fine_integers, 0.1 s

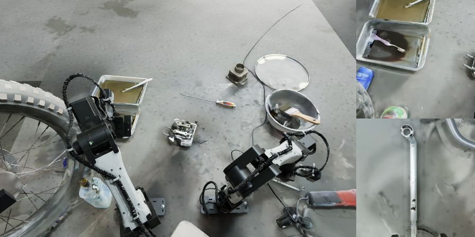R 88 -434 91, -15 -28 -95, -90 44 1, 33. L 203 234 372, 70 7 -71, 2 -100 -8, 94. Camera -190 20 968, 56 -1 -83, -3 -100 -1
8814,-43372,9099,15126,-24169,2316,3349,20319,23357,37209,-28342,239,-11611,9400

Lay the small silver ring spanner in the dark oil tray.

8693,-44157,8484,15003,-24060,2572,3400,20297,23077,37112,-28459,292,-11602,9400
